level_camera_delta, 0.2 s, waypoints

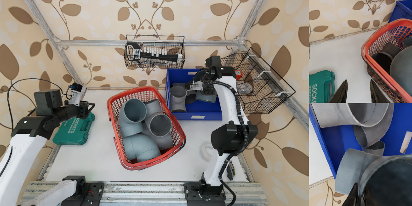R 281 523 519, 12 87 48, 2 -49 87, 10. L -322 483 383, 25 57 79, 95 0 -30, 36. Camera 799, 0 78 63, 100 1 0

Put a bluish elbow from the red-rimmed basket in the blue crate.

R520550512491493476490 L500500500500500500499
